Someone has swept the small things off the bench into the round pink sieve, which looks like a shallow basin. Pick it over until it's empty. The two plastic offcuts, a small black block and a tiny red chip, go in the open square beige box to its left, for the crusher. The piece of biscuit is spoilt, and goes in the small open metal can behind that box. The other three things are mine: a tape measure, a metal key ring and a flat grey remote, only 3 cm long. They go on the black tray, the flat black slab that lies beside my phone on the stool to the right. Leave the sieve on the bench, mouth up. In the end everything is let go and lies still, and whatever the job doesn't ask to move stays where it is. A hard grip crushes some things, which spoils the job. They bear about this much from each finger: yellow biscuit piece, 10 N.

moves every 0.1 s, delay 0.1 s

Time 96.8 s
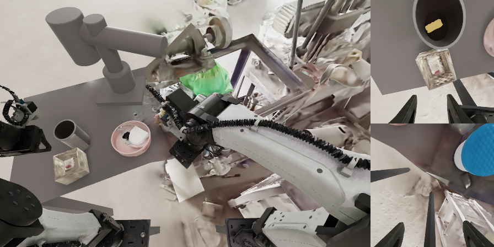C559 R501624297485598512566501575076 L393614293498599514599500515039

R455500525506498499500 L499494501512481503500
R455501527506498499500 L499494503511486503500
R456502528506498499500 L500494504509491502500
R458503527506498499500 L500493506508495502500
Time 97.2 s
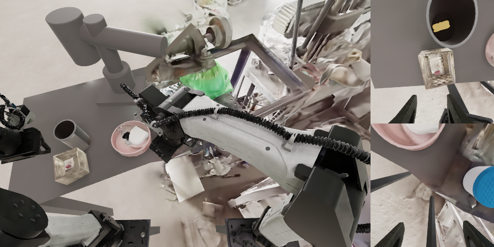C559 R486625301485598512562500578076 L393615291494598517595500530039

R460505528505498499500 L500494505507496502500
R461506528505498498500 L501494505507497502500
R463507529504497497500 L501494505507498502500
R465509528503497496500 L501494504506498502500
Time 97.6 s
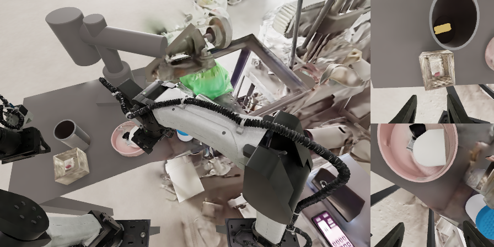C559 R471626309482597514559499580076 L392614291493598519595500533039

R466511527503496496500 L500495503504499501500
R468512526503495495500 L500498502
R472515523502495495500
R476516519502495494500
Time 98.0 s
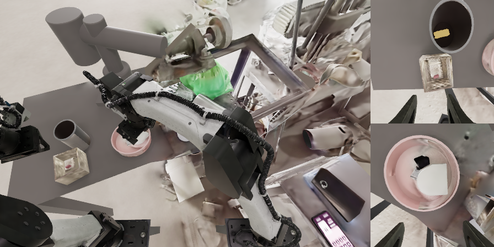C559 R458628317480597515557499582076 L392613292492597523594500534039

R483517515501496494500
R488517511501496494500
R493515507501497494500
R498517505501498494500
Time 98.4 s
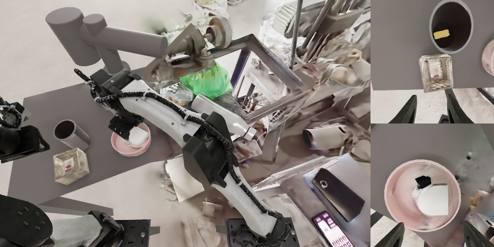C559 R450630322480597515554498584076 L392613292492597524594500534039

R499517503501498495500
R500519503502499495500
R499519504502499496500
R499522504502499496500
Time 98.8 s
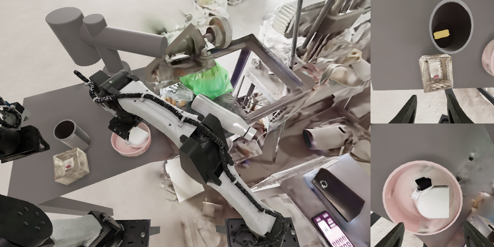C559 R450632322481597514554498584076 L392613292492597524594500534039

R499525505502499496500
R498524506502499496500
R497518507503499497500
R497516507503499498500
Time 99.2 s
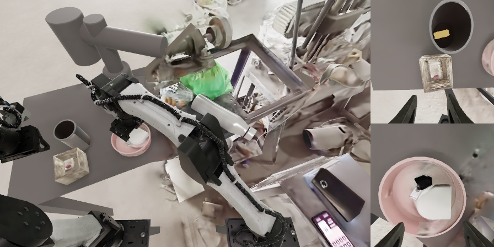C559 R450635321483598513553498584076 L392613292492597524594500534039

R497514507503499498500
R497514507503499498500
R498514506503499497500
R498514506503499497500
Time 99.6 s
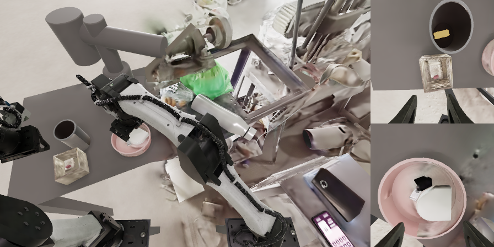C559 R450635322483598513553498585076 L392613292492597524594500534039

R498512506503499497500
R498508504
R498502503
R498496503
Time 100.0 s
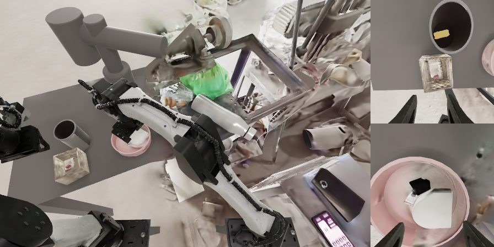C559 R450640323486598514552495585076 L392613292492597524594500534039

R499494502
R499495502
R499495501
R499495501
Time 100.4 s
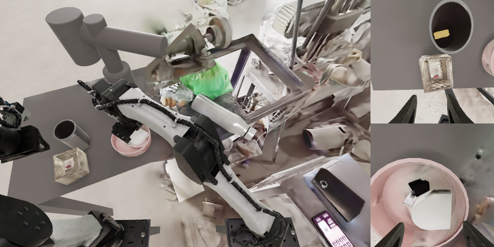C559 R450640323486598515552494585076 L392613292492597524594500534039

R500497500
R500498500
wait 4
R501505499499500501500
R500511498498499502500
R500517497
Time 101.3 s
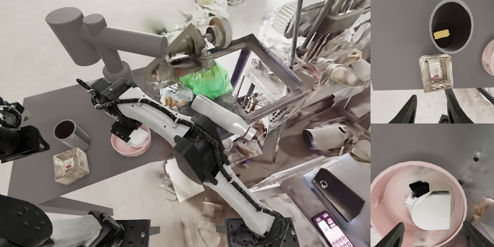C559 R449640323485598516552494585076 L392613292492597524594500534039

R500514497
R498504499500500503500
R496498500501500504500
R497496500500500504500
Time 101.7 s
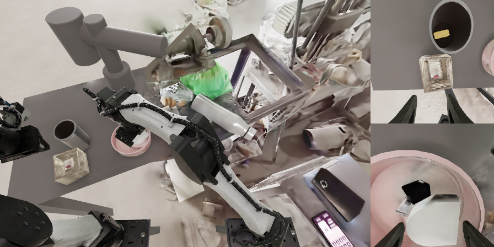C559 R450647323487598514552494585076 L392613292492597524594500534039

R499499497499500504500
R499500496499499503500
R499500495499500503500
R497495497500500504500
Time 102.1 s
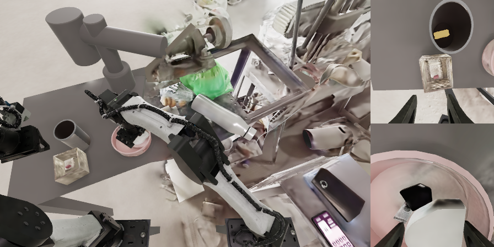C559 R450650323487598514552495585076 L392613292492597524594500534039

R498495496500500503500
R498495496
R499495496
R499495496
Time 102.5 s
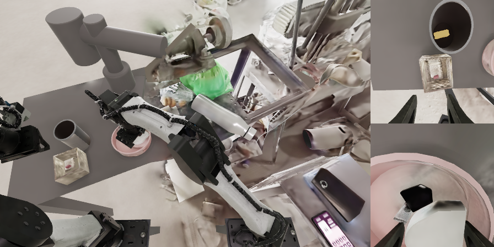C559 R450650323486598514552495585076 L392613292492597524594500534039

R499495496
R499495496
R499495496
R499495496
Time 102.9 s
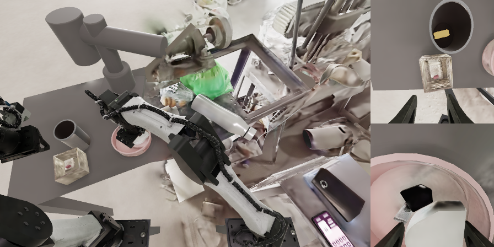C559 R450650323485598515552495585076 L392613292492597524594500534039

R499495496
R500495497
R499495498
R499495499
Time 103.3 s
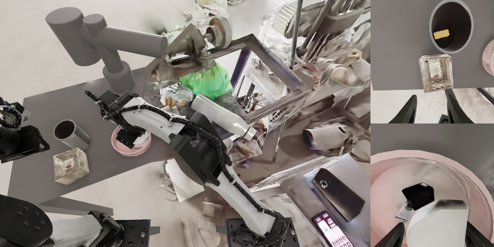C559 R450650322485598514551495586076 L392613292492597524594500534039

R499495500
R500497500
hold
hold
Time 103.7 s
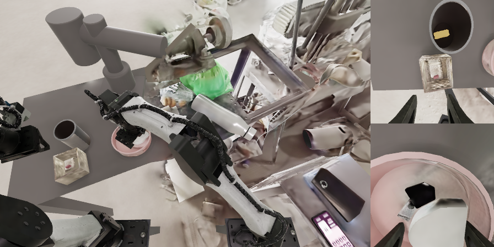C559 R449649322484598514551496586076 L392613292492597524594500534039

hold
hold
R500500500500500500483
R500500500500500500483
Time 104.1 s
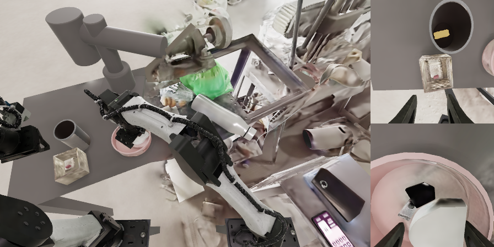C559 R449649322484598514552496586072 L392613292492597524594500534039

R501500500500500500491
R501500500500500500493
R500500500500500500493
R500500500500500500493
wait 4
R500490500
R500480500
R499463500
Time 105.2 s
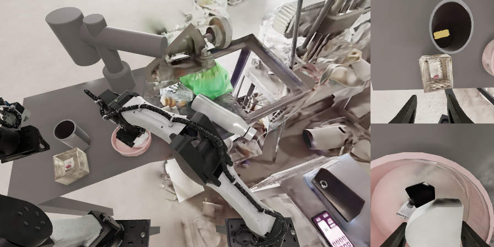C559 R450649322484598514552496586067 L392613292492597524594500534039

R497448501
R508445498
R525458491498500497490
R539475484494500493490
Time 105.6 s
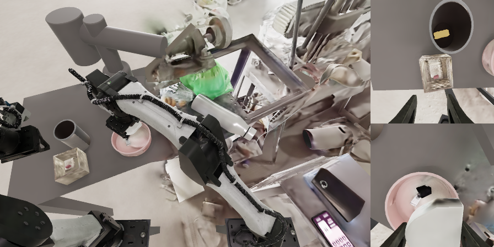C559 R447630323478596519552495585067 L392613292492597524594500534039

R541469486496500494490
R528470494
R517478500
R509492502
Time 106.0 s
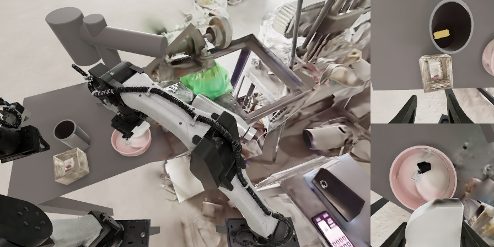C559 R457622318483597515552496585067 L392613292492597524594500534039

R506502502
R506504502499498498490
R505503503
R504503503
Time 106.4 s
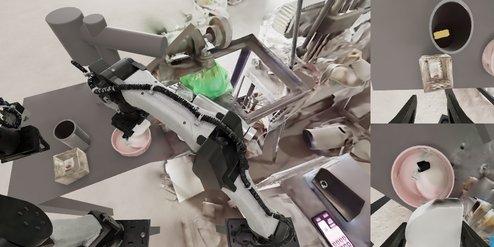C559 R458620318483597515552496585067 L392613292492597524594500534039

R503502503
R501502501
R500502500
R499502500
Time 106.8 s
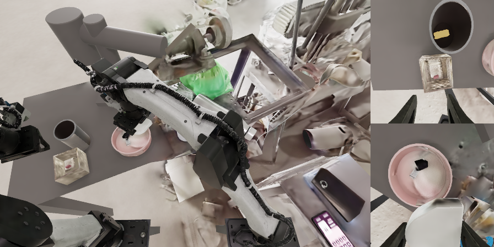C559 R459620319483598515551496586067 L392613292492597524594500534039

R499502500
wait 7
R509501495500501500490 L507503504500502500500
R518500490500502500490 L514505509500505500500
R529494486500503501490 L523508514499508500500
R531478488504504506490 L529507521500510500500
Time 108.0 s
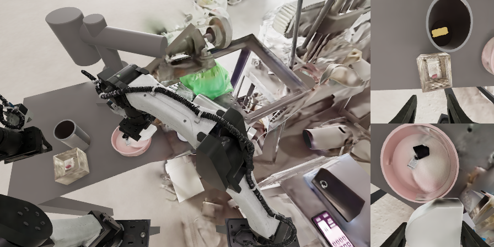C559 R464627315490599509551497586067 L395615293494597522595499532039

R530470492507505509490 L529506523501510501500
R531472493507505509490 L528506524501509502500
R531479493506505507490 L529507524501509502500
R532486491505505506490 L529507525502509502500
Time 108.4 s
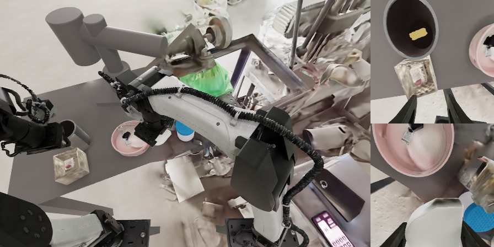C559 R477622310488599511554497584067 L405618299498598520598498520039

R533488491504505505490 L529509525501509501500
R534488491504505505490 L529510526501509501500
R534487493505505506490 L529512526501509501500
R536488493504504505490 L530512525501510501500
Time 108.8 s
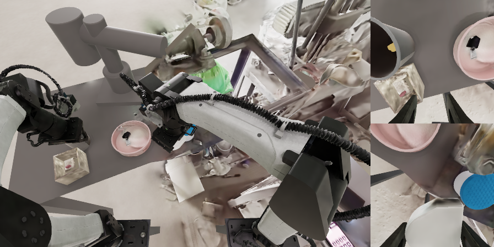C559 R490622305488599511559498581067 L415621306501598519600498507039

R537489493504503505490 L530512525501510501500
R536491494504503504490 L530512526501510501500
R537493494504502504490 L530512526501509501500
R537493494503502504490 L530512526501509501500
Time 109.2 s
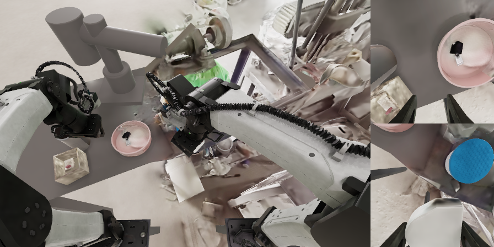C559 R504621302487598513564498577067 L425626312503599516600498495039

R537494494503502504490 L530510527502509501500
R538495495503502503490 L527511527503508501500
R538496494503501503490 L524511527504507501500
R539497494502501502490 L521511526505507501500
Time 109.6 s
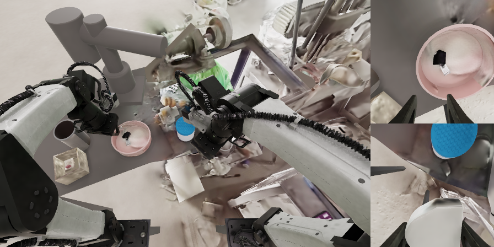C559 R518620300486598514568499573067 L434632317505599512599497484039

R539498493502500502490 L514511522505504501500
R540499492501500501490 L508511517505502501500
R540501490500499501490 L503513512504501501500
R540501489500499501490 L503510508503501501500
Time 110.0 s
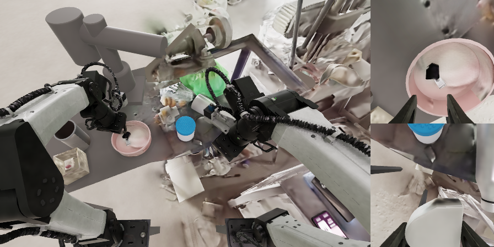C559 R533620299485597517572499569067 L438636322505599514598497480039

R540502488500499501490 L503507507
R538502487500499501490 L503502507
R538503486499498501490 L504501506
R537504486499498502490 L504501505
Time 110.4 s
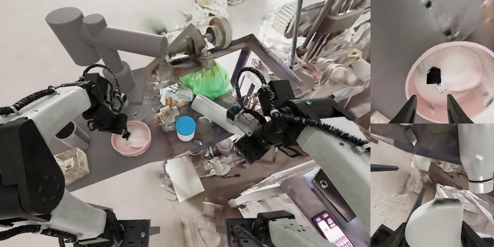C559 R548621298486597518576499565067 L438638323505599514598498480039

R536505486499498502490 L504501504
R535506486500497502490 L503501503
R534506485500497502490 L502501502
R533506486500497502490
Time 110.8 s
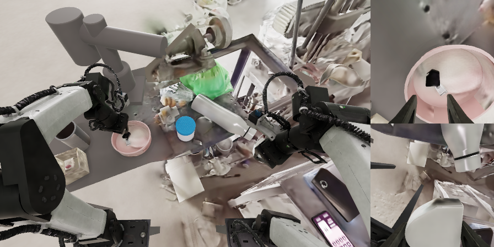C559 R563623295487597519580500560067 L438639324505599516598499479039

R533507486500497502490
R533509486500497502490
R532512486499498503490
R532513487499498503490
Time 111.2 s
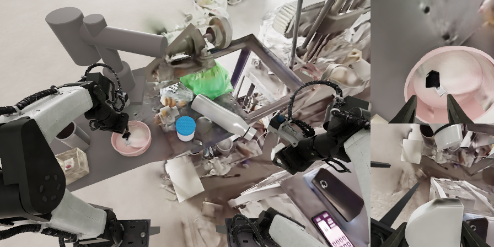C559 R577625292488597520583498556067 L438639324505599516598499479039

R533513489500498502490
R534513491501498502490
R536512492502499501490
R537512493502499501490
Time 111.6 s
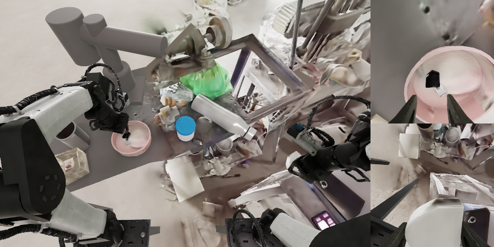C559 R589630286488598518585501553067 L438639324505599516598499479039

R538510494503500500490
R540509495503500499490
R543507496504500498490
R544506497504501497490
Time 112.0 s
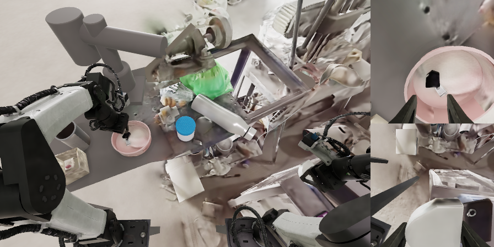C559 R600635281487598517587503549067 L438639324505599516598499479039

R544507496504501497490
R544508495504502498490
R544509494503502498490
R544509494503502498490
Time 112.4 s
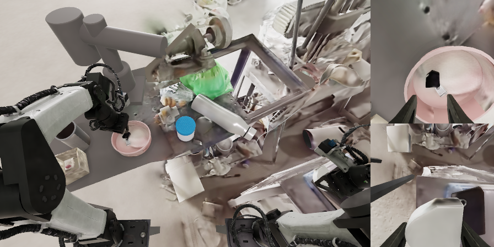C559 R614640278489598519590502544067 L438639324505599516598499479039

R544509494503502498490
R544509493503502498490
R544510492502503498490
R544511492502503499490
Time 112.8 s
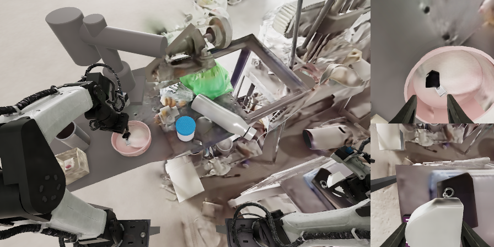C559 R627644274491598520592500540067 L438639324505599516598499479039

R543511492502503499490
R540513492502503499490
R533513493502503499490
R527512495
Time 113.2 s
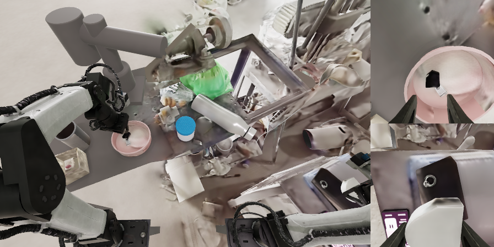C559 R640649271494598521594498535067 L438639324505599516598499479039

R522510497501501500490
R518507499
R512508500
R508509501
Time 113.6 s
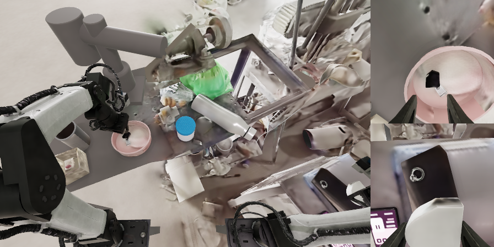C559 R646652269495598521594498533067 L438639324505599516598499479039

R505510501
R505510501
R504511501501500501504
R502513501501500502490
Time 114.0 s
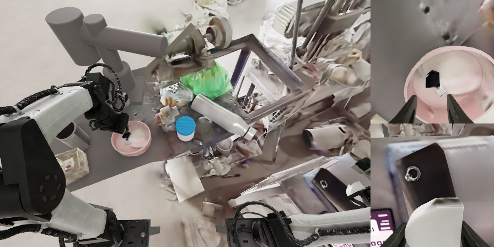C559 R647654270496598521594497534067 L438639324505599516598499479039

R501512500501500502493
R499510500501500502493
R498508500501500502493
R496507500501500503490
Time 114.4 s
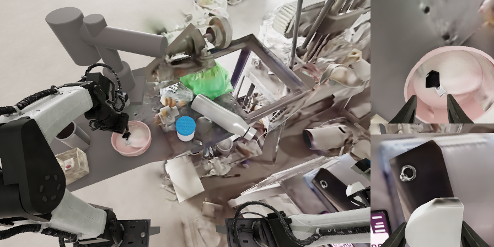C559 R649656270497598522594495533067 L438639324505599516598499479039

R495507500501500504490
R494507500501500504490
R494507500501500504490
R494506501501500504490
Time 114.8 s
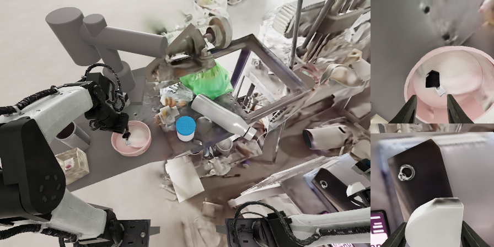C559 R649656269497598522594495533067 L438639324505599516598499479039

R495504501501500503490
R496502501
R497500501
R497500501
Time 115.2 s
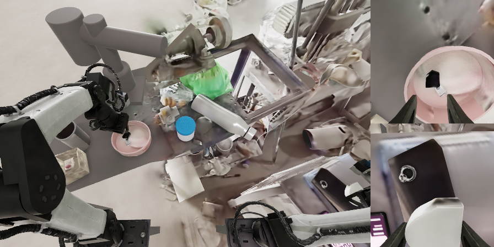C559 R648657270496597522594497533067 L438639324505599516598499479039

R497500500
R497500500
R497500500
R498500500
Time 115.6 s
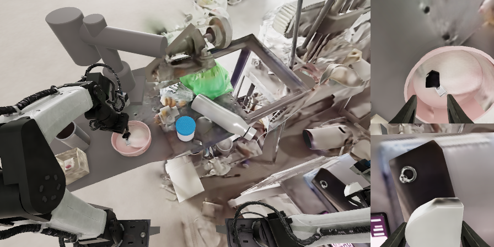C559 R648657270495597523594497533067 L438639324505599516598499479039

hold
hold
hold
hold
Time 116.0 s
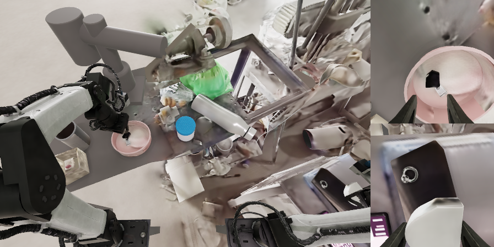C559 R648657270495597523594498533067 L438639324505599516598499479039

hold
R500507498 L502506499501500501500
R501514497 L504513499501500502500
R501519497 L504518500
R504520498 L501516505502499502500
R507516499500500496490 L498514507503499501500
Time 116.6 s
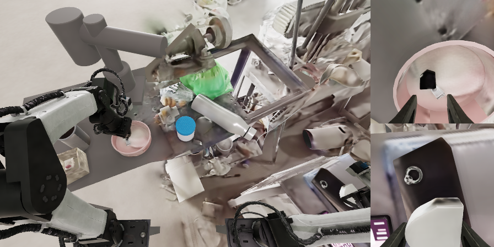C559 R646661269491597522594501533067 L440643322504599514598499478039

R510510500500500495490 L498511507503499501500
R510507500500500495490 L498509507503499501500
R510506500500500496490 L498508507503499501500
R508507500500500496490 L499508506503499501500
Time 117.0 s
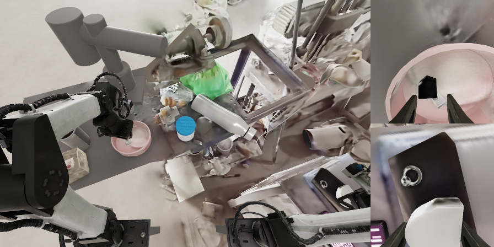C559 R646664269491597522594501533067 L440647322503599514598500478039

R507506500500500497490 L499508505
R508503500500500496490 L499508505
R508502500500500496490 L499506505
R508501500500500496490 L499503505
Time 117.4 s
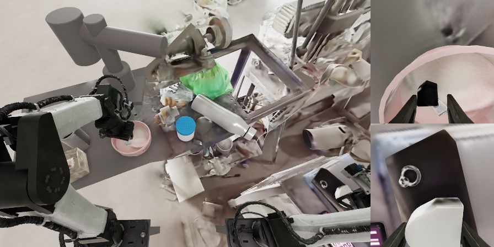C559 R646666269491597522594501533067 L440650322503599515598500478039

R507502500500500496490 L499501505
R507501500500500497490 L499500504
R506501500 L499500503
R505501500 L499500503
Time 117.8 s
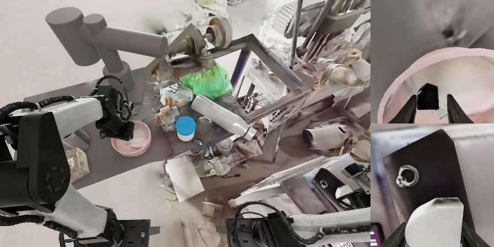C559 R647666269493597522594499533067 L440650323503599515598501478039

R503501499 L499500503
L499500502
hold
hold
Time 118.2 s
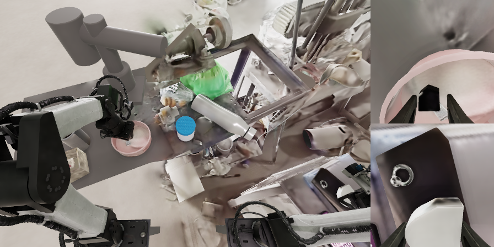C559 R648666269495597523594498533067 L440650323502599516598501479039

hold
hold
R499500499500500500515 L500500500500500500479
R499500499500500500515 L500500500500500500479
R499500499500500500512 L500500500500500500488
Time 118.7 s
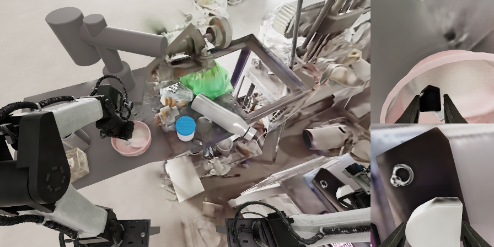C559 R648666269495597523594498533074 L440650324502599517598501479028

L500500500500500500494
L500500500500500500494
L500500500500500500494
L500500500500500500504
